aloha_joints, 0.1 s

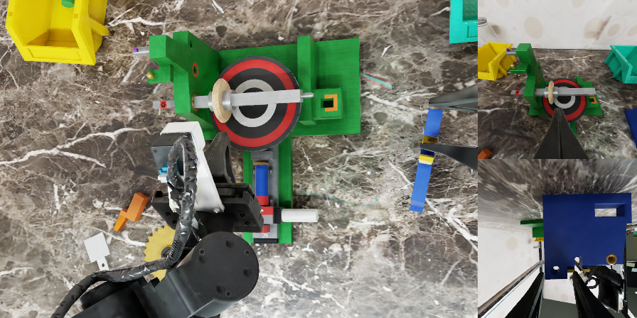R joints -9 112 75 -50 -64 94, 375 -208 110, 15 89 -44, -98 18 2, 41. L joints -56 102 63 -7 -46 -36, 353 17 135, 88 2 -47, 2 -100 0, 0. Camera 299 -189 692, 7 32 -95, 3 -95 -32
[-0.976, 1.781, 1.105, -0.114, -0.811, -0.633, 0.00, -0.151, 1.963, 1.312, -0.876, -1.122, 1.644, 0.44]

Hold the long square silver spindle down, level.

[-0.976, 1.781, 1.105, -0.114, -0.811, -0.633, 0.00, -0.165, 1.930, 1.393, -1.015, -1.111, 1.600, 0.45]
